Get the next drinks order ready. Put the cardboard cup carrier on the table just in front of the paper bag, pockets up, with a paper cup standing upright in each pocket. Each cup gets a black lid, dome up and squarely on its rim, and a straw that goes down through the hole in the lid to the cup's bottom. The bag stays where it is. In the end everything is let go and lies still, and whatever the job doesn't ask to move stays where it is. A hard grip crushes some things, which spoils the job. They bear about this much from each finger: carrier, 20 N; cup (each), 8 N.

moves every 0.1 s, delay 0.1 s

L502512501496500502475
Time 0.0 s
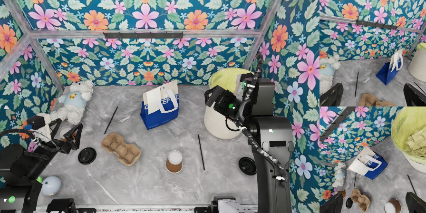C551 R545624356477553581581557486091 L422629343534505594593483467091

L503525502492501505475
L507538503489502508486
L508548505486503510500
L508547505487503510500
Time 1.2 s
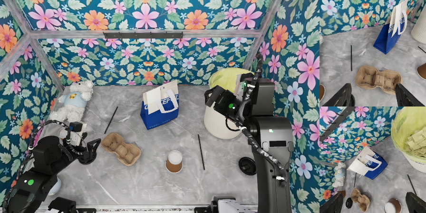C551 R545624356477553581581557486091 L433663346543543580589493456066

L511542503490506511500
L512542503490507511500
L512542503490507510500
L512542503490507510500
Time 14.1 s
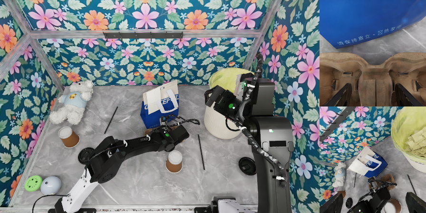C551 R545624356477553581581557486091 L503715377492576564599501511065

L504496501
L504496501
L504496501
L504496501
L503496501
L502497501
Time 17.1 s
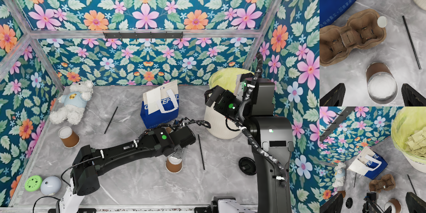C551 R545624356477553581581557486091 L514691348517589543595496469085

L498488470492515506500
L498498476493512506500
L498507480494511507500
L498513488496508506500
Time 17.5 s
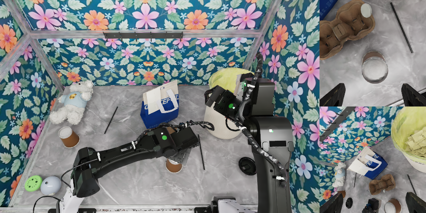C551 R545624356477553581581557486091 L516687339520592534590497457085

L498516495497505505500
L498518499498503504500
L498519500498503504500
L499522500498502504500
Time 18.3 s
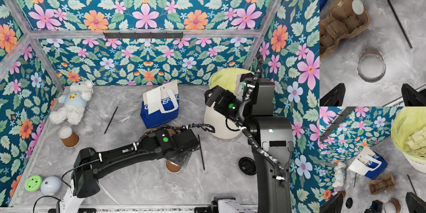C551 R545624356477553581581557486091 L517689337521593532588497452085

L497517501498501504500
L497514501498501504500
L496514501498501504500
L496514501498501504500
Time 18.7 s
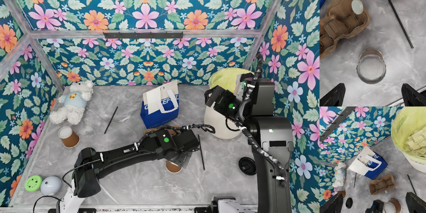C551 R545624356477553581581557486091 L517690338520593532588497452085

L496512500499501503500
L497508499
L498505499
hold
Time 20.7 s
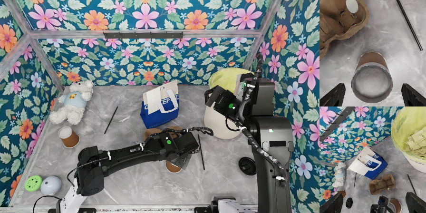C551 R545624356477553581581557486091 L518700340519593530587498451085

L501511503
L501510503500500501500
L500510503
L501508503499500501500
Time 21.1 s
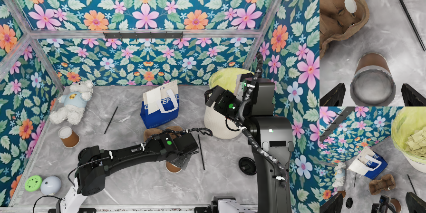C551 R545624356477553581581557486091 L518703340519593530587499451085

L500506502
L500505502
L500503501
L501503501
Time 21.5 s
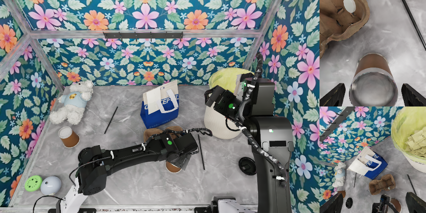C551 R545624356477553581581557486091 L518704340518594530587499451085

L501503501
L500502501
hold
hold
hold
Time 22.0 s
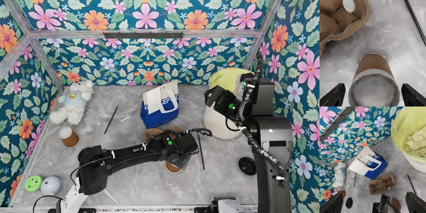C551 R545624356477553581581557486091 L518705341518594529587499451085

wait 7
L501499501501500500495
L501499500501500500495
L501499500501500500495
L501499501501500500495
L501499501501500500495
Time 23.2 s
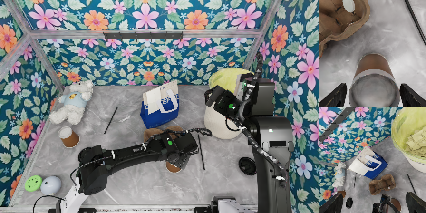C551 R545624356477553581581557486091 L518705341518594529587499451079

L501499500501500500495
L500500500500500500495
L500500500500500500495
L500500500500500500495
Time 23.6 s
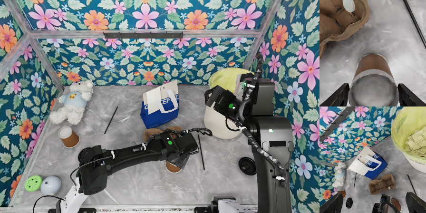C551 R545624356477553581581557486091 L518704341518594529587499451071

L500500500500500500495
L500500500500500500495
hold
hold
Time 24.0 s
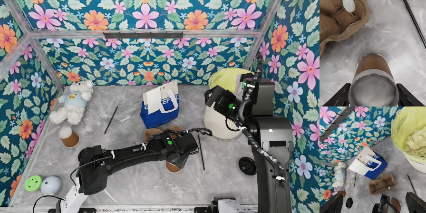C551 R545624356477553581581557486091 L518704341518594529587499451066

R497501498499498502500 L500493501
R493501496499497505500 L500485501
R491503494498497507500 L496475503503499498500
R489504492497496509500 L491470504504499496500
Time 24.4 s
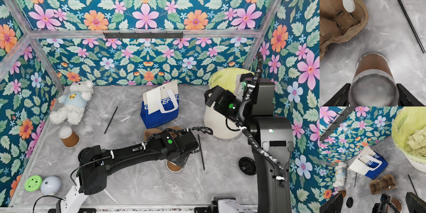C551 R544624356476553581580558486091 L520701341520593530587498451066

R488504490496496511500 L483468506507499491500
R488502488496496512500 L478460509510499485500
R488503487496496512500 L479454513513500478500
R488504486495496513500 L487452516515501472500
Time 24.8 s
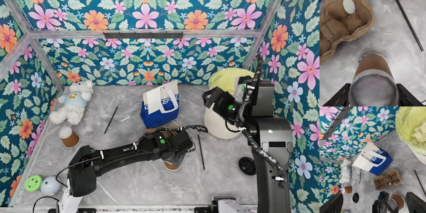C551 R542625355469553579575564486091 L514696341524591534587495451066

R488505486495497512500 L491455518516501470500
R489506487495497512500 L494457518517501470500
R490506487495498512500 L494456518517502469500
R490506488495498512500 L494454518518502469500
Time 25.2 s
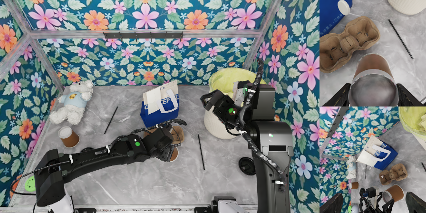C551 R539627351462553576569571485091 L507686346543578546585482450066

R487505489496497512500 L493451517518502468500
R484505490496496513500 L494449516519503467500
R477507494497496516500 L494448514519504467500
R471508499497496519500 L493448513519504468500
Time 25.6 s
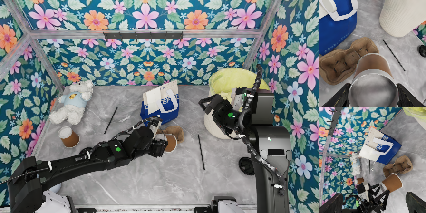C551 R536630348456553572561577481091 L501677351559557556579470447066

R462510503498495523500 L492447511519505468500
R458508507499495526500 L491446509519505469500
R467501508501496521500 L494453505516505475500
R468498507502497523500 L493451504517505474500
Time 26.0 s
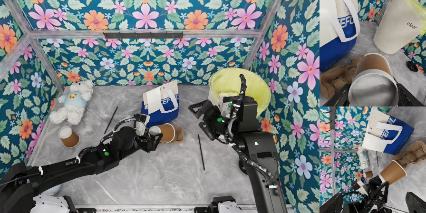C551 R525638348443549566547585477091 L495668356569534563572459443066

R466498506502497525500 L490450503518505473500
R463505502500496527500 L484450505519504471500
R465503501500496526500 L482447504520504470500
R476493503502498520500 L488451499517505475500
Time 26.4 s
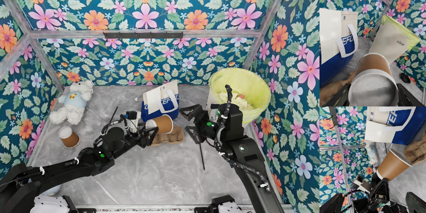C551 R514645349432539563529592474091 L491661360574512566563454438066

R480487504504498516500 L489455497516505477500
R483484505505499513500 L490463497513505480500
R484490505504498510500 L489471498512504482500
R488494504503499507500 L491478496509504486500
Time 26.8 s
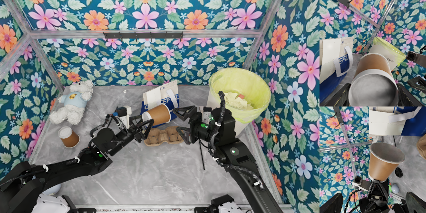C551 R508645350426529561515595474091 L487650362574489566554451432066

R490495506503500505500 L492480494508504487500
R491496506503500503500 L492481493508504489500
R491497507502500502500 L492483494507503490500
R493498507 L492487494506503491500
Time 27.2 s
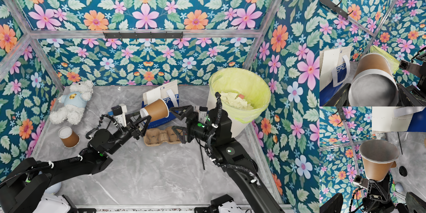C551 R504645351424525560512596475091 L484645363572477565549450429066

R492498506 L495490493505503493500
R492497506 L496494493504503495500
R493496505503501501500 L497496492503503497500
R495495505503501501500 L497497492502503498500
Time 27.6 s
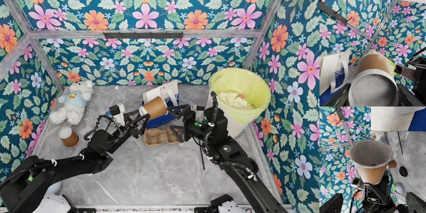C551 R502646352424526560512596474091 L483643363571471565547450427066

R497494503503501502500 L497498493502503498500
R498495502 L497498493501503498500
R499495502 L498497494501503499500
R499497501 L499496495
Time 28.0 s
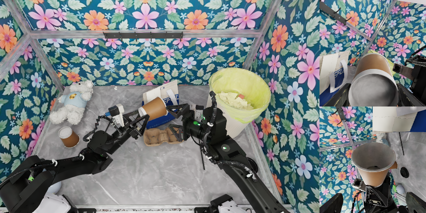C551 R501646353424525560511596475091 L483643363571471564546450426066

R499498501 L499495496
L498495497
L498495498
L499497499
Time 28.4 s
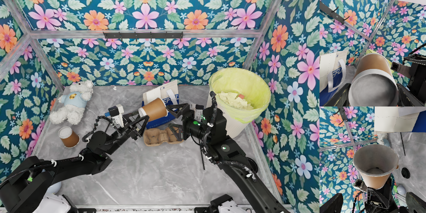C551 R501645354424523561510596476091 L483643362572470562544450425066

hold
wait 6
R497500504
R495499508501502500500
R489500512
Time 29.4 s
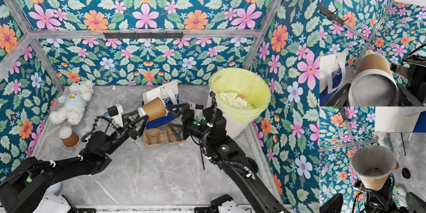C551 R501645354424523561510597476091 L482642361572469562543450425066

R486498515502503500500
R483497518503503500500
R483494519503503501500
R488489516504502502500
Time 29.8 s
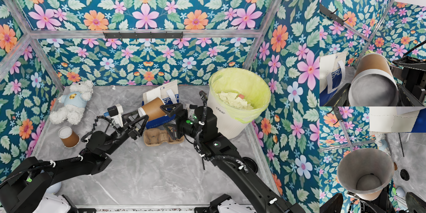C551 R495650357425526561512596474091 L482642361572469562543450425066

R489485514505502502500
R490485512505501502500
R489488511504501502500
R492488510503501502500
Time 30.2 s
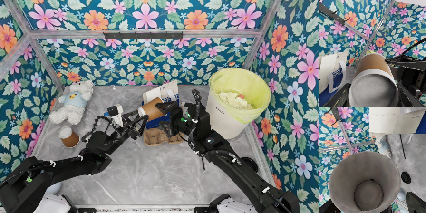C551 R491651361426526562512596475091 L482643362572470563544450426066

R493489508502501502500
R493490508
R493491508
R494491507
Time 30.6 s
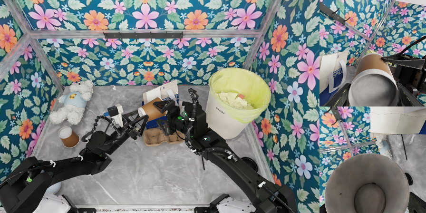C551 R489651363426525562512596475091 L482643362572470563544450426066

R494492506502500501500
R494492505501499500500
R496491505
R497491504
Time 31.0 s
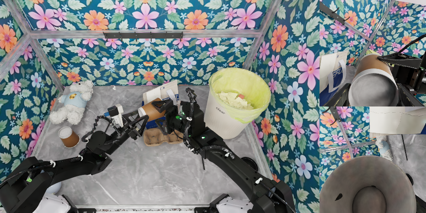C551 R488652364426525562512596475091 L482643362572470563544450426066

R498491502
R499492501
R499492501
R499492501
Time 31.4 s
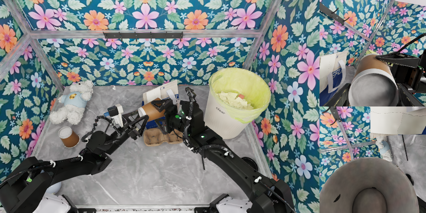C551 R487651364426525562512596475091 L482642362572470562544450425066

R499493501
R499497501
hold
R500502500
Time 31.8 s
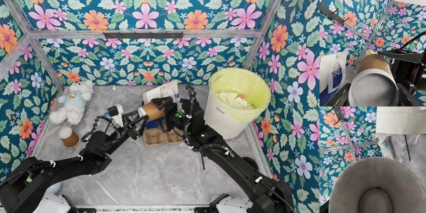C551 R487649365425524562511596476091 L482642362572470562544450425066

hold
hold
hold
hold
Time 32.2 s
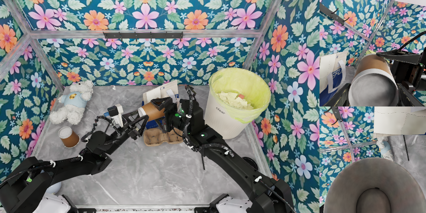C551 R487650365426525562512596475091 L482642362572470562544450425066

R500499500501500501495
R500499500501500501495
R500499500501500501495
R500499500501500501495
R500499500501500501495
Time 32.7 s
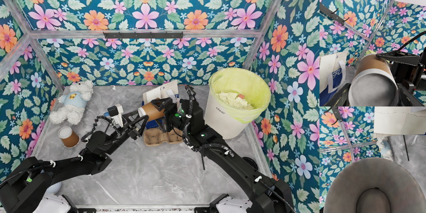C551 R487650365425525562512596476084 L482642362572470562544450425066

R500499500500500501495
R501500500500500500495
R501500500500500500495
R501501500500500500495
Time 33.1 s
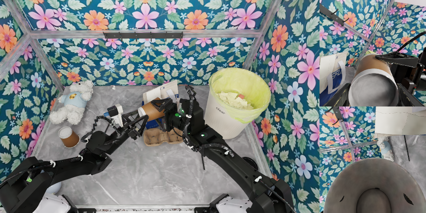C551 R487649365425525562512596476077 L482642361572469562544450425066

R500500499
hold
hold
R501501500500500500509
hold
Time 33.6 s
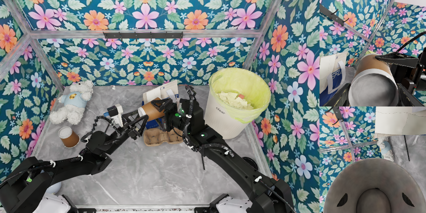C551 R487649365425525562512596476076 L482642361572469562544450425066

hold
hold
hold
L500501501500500500526
L500501501500500500526
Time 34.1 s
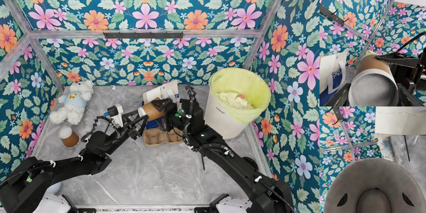C551 R487649365425524562512596476076 L482642361572469562544451425071

L500501501500500500515
hold
hold
hold
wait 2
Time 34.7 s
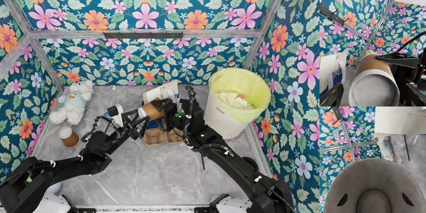C551 R487649365425524562512596476076 L482642361572469562544450425090

hold
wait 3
L496501495500501500500
L493503490500503501500
L485511485497504504500
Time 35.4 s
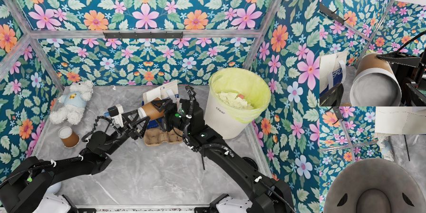C551 R487649365425524562512596476076 L483643362572470562544450425090

L478513482495505506500
R500503501502500498500 L472518483491506510500
R500506502504500495500 L470526486487507514500
R501506503505500495500 L479529490487506513500
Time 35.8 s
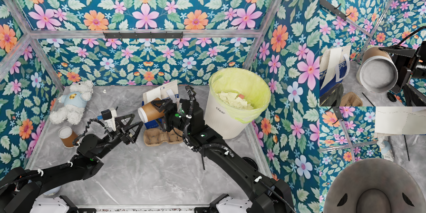C551 R487650365425525562513596477076 L475646358576477561545450426090

R501509504508500492500 L478534492483507515500
R501513505511499489500 L475537493481507518500
R500512505511499489500 L474532494483506516500
R499513506513499488500 L472520494487505515500
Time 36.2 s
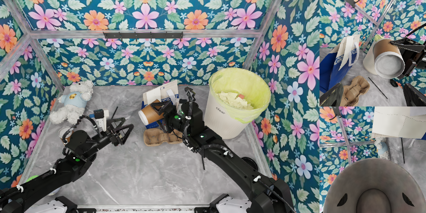C551 R487653365426526561520596483076 L465653358579495561550447432090

R498514507514498486500 L471510496491505514500
R497515507513498487500 L470502499494503513500
R496517507513497486500 L469497500497503514500
R496520506514497485500 L469499501497503516500
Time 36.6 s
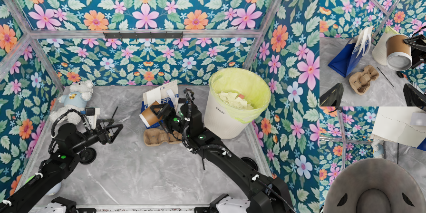C551 R488656365427527562532595496076 L454656360578511562557448437090

R496519506513497486500 L472500501498503514500
R496519506514497485500 L470507500494503516495
R496518507515497485500 L469516499490504518495
R496517507513498486500 L472518498490503516500
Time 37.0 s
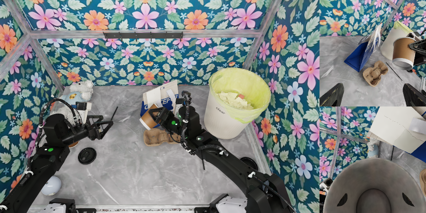C551 R488661366428529562544589509076 L443655364574523563566455440088

R497518507514498485500 L470521495488504517500
R497519508515498484500 L469523493487504518500
R497517507513498486500 L472518494489504516500
R497519508514498485500 L471518492488504517500
